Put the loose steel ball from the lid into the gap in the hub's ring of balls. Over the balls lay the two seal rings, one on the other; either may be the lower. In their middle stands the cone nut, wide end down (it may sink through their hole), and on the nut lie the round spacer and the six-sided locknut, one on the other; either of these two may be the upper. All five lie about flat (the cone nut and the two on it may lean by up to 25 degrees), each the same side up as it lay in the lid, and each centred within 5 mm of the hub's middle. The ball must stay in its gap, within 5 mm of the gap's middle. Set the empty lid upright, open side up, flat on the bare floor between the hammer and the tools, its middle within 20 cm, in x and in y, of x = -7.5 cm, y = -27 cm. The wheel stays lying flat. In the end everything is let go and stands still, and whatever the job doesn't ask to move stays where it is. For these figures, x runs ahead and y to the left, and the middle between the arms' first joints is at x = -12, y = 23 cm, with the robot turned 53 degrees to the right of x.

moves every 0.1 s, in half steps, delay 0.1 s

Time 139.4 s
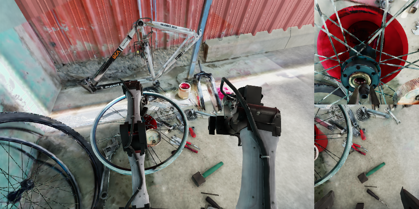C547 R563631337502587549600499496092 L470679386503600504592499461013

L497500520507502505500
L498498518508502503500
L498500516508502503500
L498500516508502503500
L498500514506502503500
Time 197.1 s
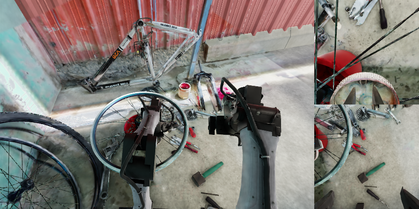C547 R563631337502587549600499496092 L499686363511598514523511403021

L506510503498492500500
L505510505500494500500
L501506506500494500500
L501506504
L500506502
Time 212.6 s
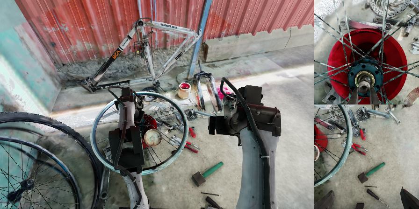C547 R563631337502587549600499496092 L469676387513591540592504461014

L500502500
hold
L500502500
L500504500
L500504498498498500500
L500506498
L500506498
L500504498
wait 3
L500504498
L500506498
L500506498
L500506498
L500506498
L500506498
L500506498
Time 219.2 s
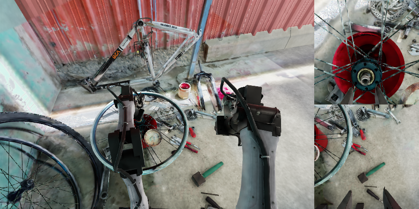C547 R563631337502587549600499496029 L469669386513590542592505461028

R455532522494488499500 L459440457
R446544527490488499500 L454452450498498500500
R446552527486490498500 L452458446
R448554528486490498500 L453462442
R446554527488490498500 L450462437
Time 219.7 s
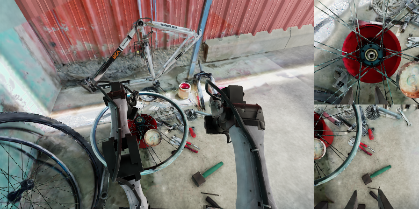C547 R551637342497589546600499508026 L461659376512590542593505462028

R446554527488490498500 L450462435
R444554527486490498500 L452464433
R446554527486492496500 L452466435
R446554529486490496500 L451464437
R444554529488490497500 L451460437
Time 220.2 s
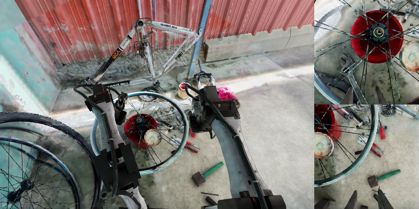C547 R538647347493592539598500519026 L450651363512590541593504463028

R444554529488490497500 L453462438
R442558527486488496500 L471474460
R442560527486488496500 L488488480
R446554527488488497500 L501500492
R446550529492490497500 L503506490
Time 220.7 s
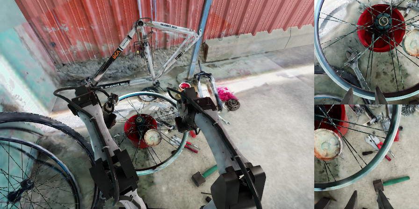C547 R526658353490595529596501530026 L444645357512590543592506462028

R441548533494490499500 L501506490
R450540528496492499500 L499504492
R450540530496492499500 L499504494
R445542533496492499500 L501504496
R448536532498494500500
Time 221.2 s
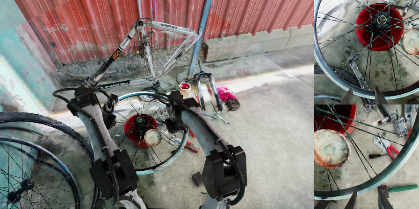C547 R516668358489597524593501537026 L444645356513590542592505461028

R450540528496494499500
R452534528498494500500 L500504498
R454532528498494500500 L500504498
R463528522498494500500 L500504498
R469524520
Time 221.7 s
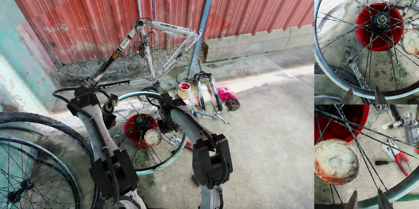C547 R508677361489598519591502542026 L444645356513590542592505461028

R475520519500498500500 L500504498
R478518517 L500504498
R480518514498498500500
R482512512
R486512512
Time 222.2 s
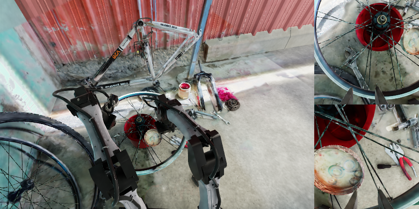C547 R505681363490598517590502543026 L444645355513590542592504462028

R487514510500500500500
R489516511498500500500
R489518509
R489512509
R489506509
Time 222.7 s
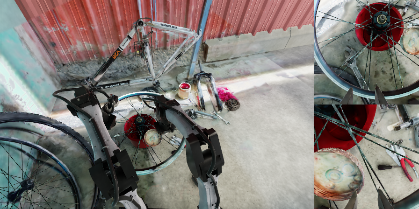C547 R505684364490598515590502543026 L444646355513590542592504462028

R489502509
R489502507
R489502507
R489502507
R491502507
R495502505
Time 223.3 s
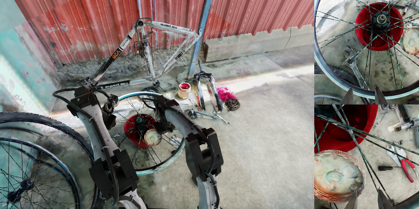C547 R504684364490598516590502543026 L444646355513590542592504462028

hold
hold
hold
R492508499496498499500
R488514498494496499500
R489516495494496499500
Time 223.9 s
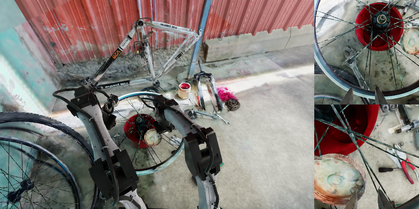C547 R502685366490598516590502543026 L444646355513590542592504462028

R495516491492498499500
R499514494494498499500
R501516494494498499500
R501518494494498499500
R499518496494498499500
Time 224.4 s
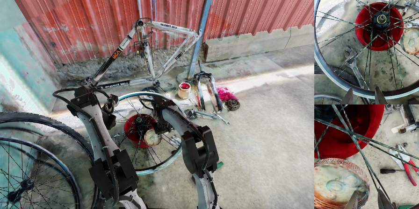C547 R502688365490599513590503544026 L444646355513590542592504462028

R499520496494498497500
R499514496
R501506496
hold
hold
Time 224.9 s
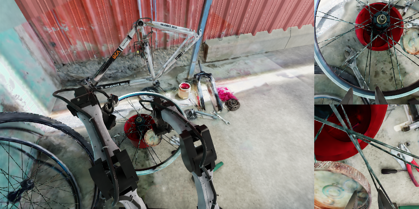C547 R501690365491599511590503544026 L444646355513590542592504462028

R502500498498500500495
R502498498498500500495
R502500498498500500490
R502502496498500500490
R502502496498500500491
R502502496498500500493
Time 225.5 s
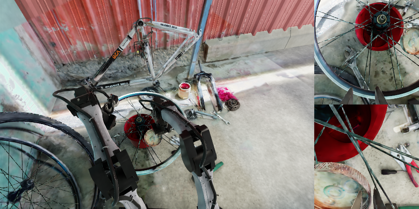C547 R501690366491599512590503544011 L444646355513590542592504462028

R502502496498500500494
R502502498500500500495
hold
hold
R502502496
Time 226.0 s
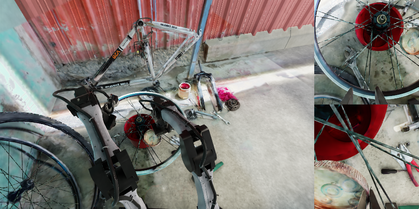C547 R501690365491599511590503544003 L444646355513590542592504462028

R501502496498500500505
R501502496
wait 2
R502494498
R502486496
R511468495500506500500
R519450496500510500500
R544444506504520502500
R564440520508528503500
R574442521510530503500
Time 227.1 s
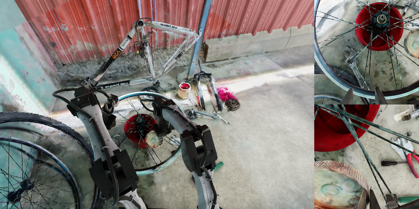C547 R507688362494600505592504538003 L444646355513590542592504462028

R576446518510528501500
R577452514510526501500
R586462507506526501500
R564470502504520499500
R564474500504518499500
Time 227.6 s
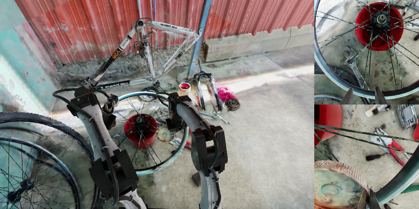C547 R524684365495600506598504521003 L444646355513590542592504462028

R570474501504520499500
R583474500504522499500
R572472501506518499500
R570474501506516499500
R575474499504516499500
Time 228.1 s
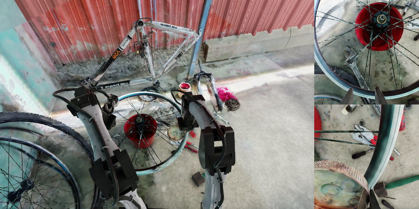C547 R537684366496600505600504508003 L444646355513590542592504462028

R583474498504518497500
R570474501504516497500
R568474503504514497500
R576474506504516497500
R587474513507518495500
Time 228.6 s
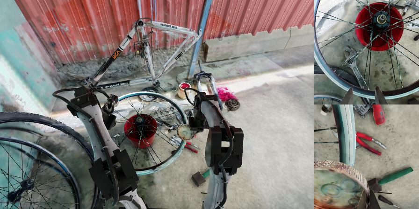C547 R552684364496600502600504495003 L444646355513590542592504462028

R573478515509514495500
R571486513505514495500
R577490512501514494500
R591492514501518494500
R577494512501514494500
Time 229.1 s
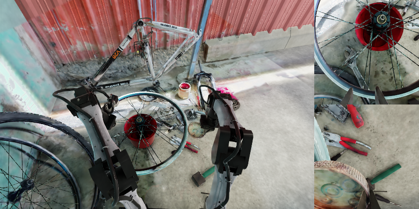C547 R567682365497600503598504482003 L444646355513590542592504462028

R575494512501514494500
R579492510501516494500
R591494512501518494500
R578494508501516494500
R571514509501514492500
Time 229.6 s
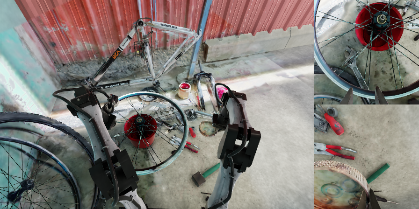C547 R583683366497600502595503469003 L444646355513590542592504462028

R567532509499514492500
R572546507499518494500
R562534508501514494500
R550540506501514492500
R539552509501512492500
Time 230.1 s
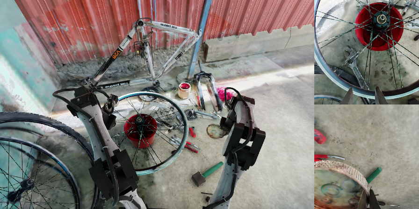C547 R593691366497600500592502461003 L444646355513590542592504462028

R536574503499514494500
R527570491492512497500
R528574487492514497500
R531574494495514495500
R531584492495516495500
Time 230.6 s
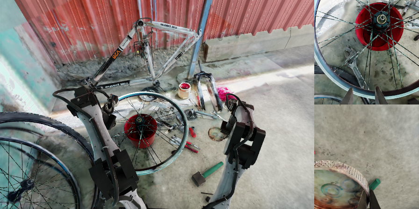C547 R597704367499600502590502455003 L444646355513590542592504462028

R526570487493514495500
R520566486492510497500
R517558494494506497500
R515558494494504497500
R511554491492504497500
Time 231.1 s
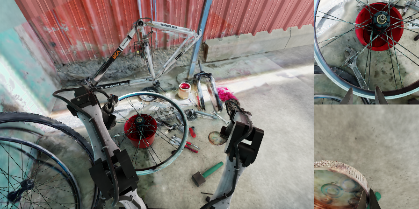C547 R599717367498600499588501452003 L444646355513590542592504462028

R511544491494504497500
R513536494497504496500
R513530494497504496500
R511528491497504496500
R511528491497504496500
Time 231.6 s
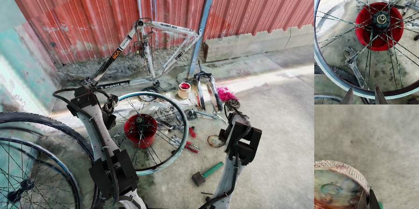C547 R599724367498600498588501452003 L444646355513590542592504462028

R511526491497504496500
R511526491497504496500
R511524491497504496500
R511518491497504496500
R511514491499504496500
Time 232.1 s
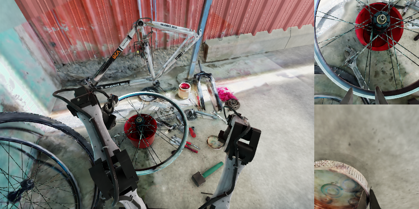C547 R599727366498600497588501452003 L444646355513590542592504462028

R511510493499504496500
R511508493497504496500
R511506495499504496500
R513504496499504496500
R511504495
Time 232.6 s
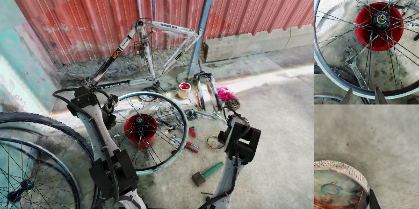C547 R600727366499600497587500451003 L444646355513590542592504462028

R507504495
R502504498
R500504498
hold
hold
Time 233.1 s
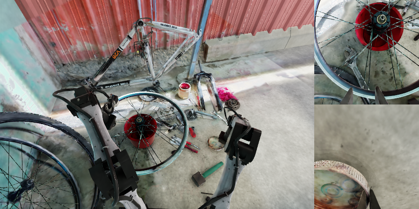C547 R601728365500600497587498450003 L444646355513590542592504462028

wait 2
R500506500
R500512500
R498516500
R498516498
R498512500502500500500
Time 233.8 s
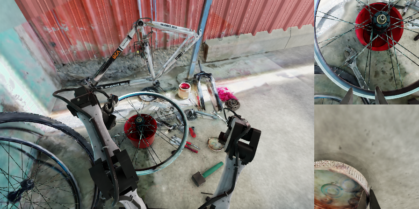C547 R601730365500600497587498450003 L444646355513590542592504462028

R498510500
R498508500504500499500
R500506500
R500500500500500500500
hold
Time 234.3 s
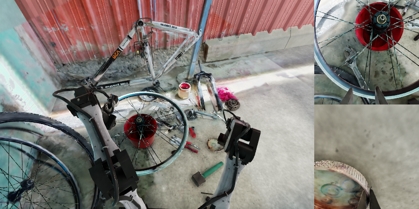C547 R601732365501600498587499450003 L444646355513590542592504462028

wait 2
R500500500500500500517
R502500502500500500517
R500500500500500500510
hold
R502496502
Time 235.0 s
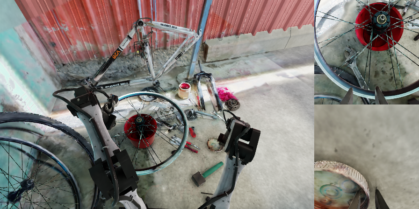C547 R601733365500600498587499450019 L444646355513590542592504462028

R502496502
R502490502
R502482502
R501466504498500502500
R503452506
R510424517
R510402517509500495500
R510378519513500494500
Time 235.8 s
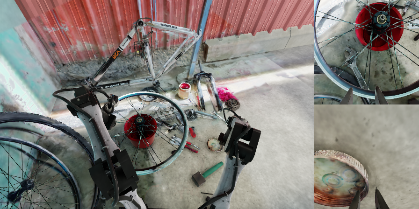C547 R599728362497600491587498450019 L444646355513590542592504462028

R515354528517500490500
R518378535519500490500
R516416530517500490500
R510450517513500494500
R505462511509500495500
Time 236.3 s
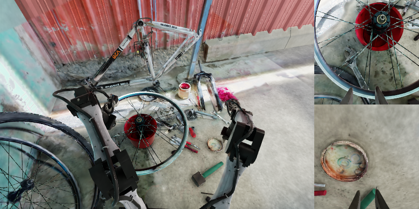C547 R601714365499600495587498450019 L444646355513590542592504462028

R505464509508500497500
R505464509506500497500
R505466509506500497500
R505472509506500497500
R505482509506500497500
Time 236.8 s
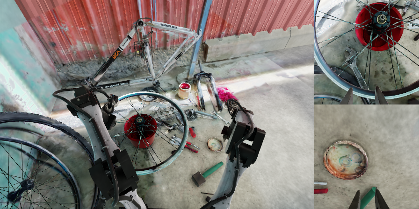C547 R601711365500600498587499450019 L444646355513590542592504462028

R503492506
hold
hold
hold
hold
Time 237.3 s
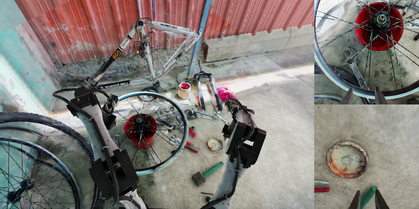C547 R601709366501600499587499450019 L444646355513590542592504462028

hold
hold
hold
hold
hold
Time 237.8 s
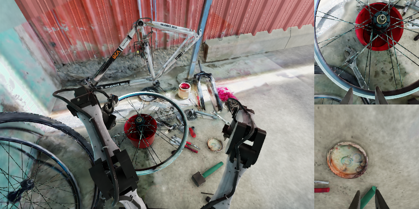C547 R601709366501600499587499450019 L444646355513590542592504462028

hold
hold
hold
R498502498
hold
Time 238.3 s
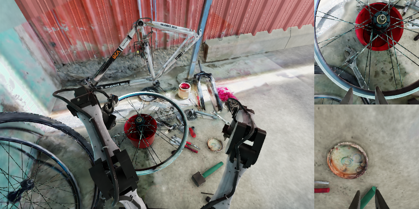C547 R601709366501600499587499450019 L444646355513590542592504462028

R498504498
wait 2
R498502498
R498502498
R498502498
R498502498
R498502498
R498502498
R498502498
done
